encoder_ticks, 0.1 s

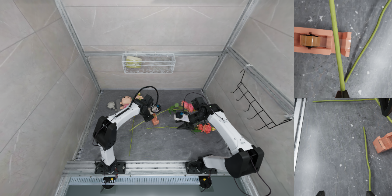R joints 12 75 70 -74 -42 -74, 208 -145 221, 0 69 -72, 100 0 0, 44. L joints -37 104 87 -55 10 26, 310 36 133, 13 -33 -94, -90 -43 3, 2. Camera -126 62 889, 65 0 -76, 0 -100 0
2188,2904,2849,1203,1570,1207,44,1631,3234,3033,1419,2164,2340,2

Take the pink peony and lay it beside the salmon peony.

2193,2899,2841,1209,1556,1214,45,1569,3111,2941,1402,2196,2426,0
